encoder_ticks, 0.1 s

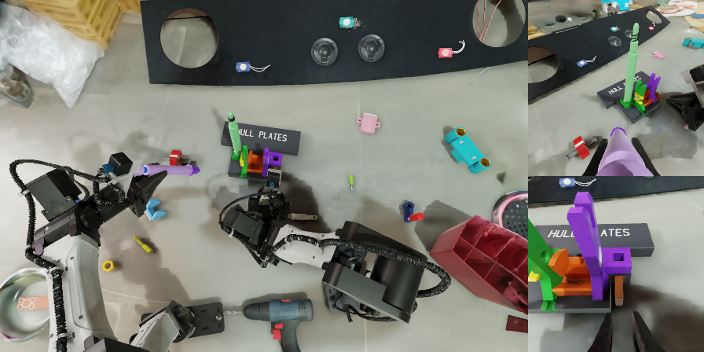R joints 56 104 42 1 58 58, 304 -39 55, 84 -27 -47, -31 -95 -1, 18. L joints 25 78 54 -35 66 56, 325 211 225, 57 -74 -35, -79 -61 0, 22. Camera 87 17 829, 30 -5 -95, -15 -99 0
2680,3231,2523,2060,2707,2703,18,2331,2936,2662,1654,2800,2686,22

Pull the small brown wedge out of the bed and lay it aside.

2651,3258,2526,2138,2683,2644,18,2331,2936,2662,1654,2800,2686,0
